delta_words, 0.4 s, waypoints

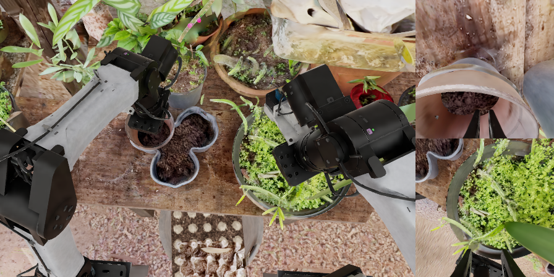R 153 575 174, -8 98 18, 89 -1 46, 36. L -124 719 310, 0 100 5, 26 -4 96, 12. Camera 797, 0 94 35, 100 0 0

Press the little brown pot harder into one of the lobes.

R right 0 tipaway 0 open 1 L left 6 up 61 near 11 tipnear 3 open 24
